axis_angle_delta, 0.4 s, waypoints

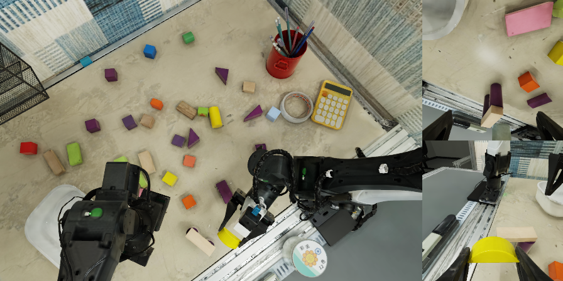R 89 -14 119, -28 92 -28, 96 29 -2, 52. L 200 118 120, -18 -12 -98, 61 -79 -1, 91. Camera 151 1 762, 22 -15 -96, -57 -82 0

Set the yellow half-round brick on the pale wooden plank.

right position: 0.7 1.3 0.1; rotation: 0.19 -0.57 -0.80 0.5; gripper: 4.8
left position: 0.0 0.0 0.0; gripper: 9.3
